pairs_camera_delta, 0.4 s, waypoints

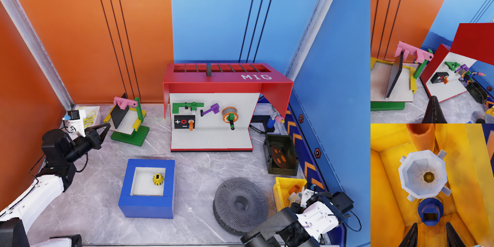R 412 341 795, 12 37 92, 93 28 -24, 38. L -283 10 787, 57 -57 60, 74 3 -67, 0. Camera 873, 0 -65 -76

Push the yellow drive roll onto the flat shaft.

R: position x=-18 y=-61 z=-72 rotation rx=-1.7 ry=-2.6 rz=-4.9 grip=-1 | L: rotation rx=+0.1 ry=+0.0 rz=+0.1
